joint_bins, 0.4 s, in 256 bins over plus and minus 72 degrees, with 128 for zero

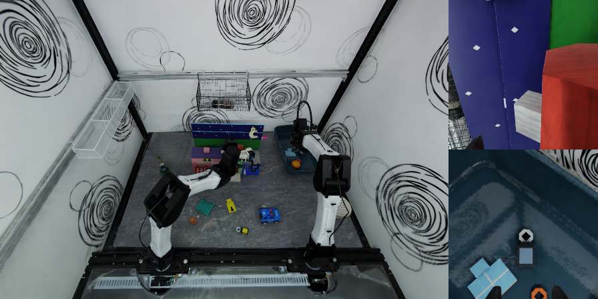R joints -2 127 104 -36 27 37, 540 -393 113, 44 -46 -77, -72 -70 1, 39. L joints -42 110 70 25 -39 82, 467 24 216, 98 -4 -20, -19 3 -98, 59. Camera -128 55 890, 64 0 -77, -1 -100 0

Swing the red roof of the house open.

128 128 128 128 128 128 113 128 128 128 128 128 128 172
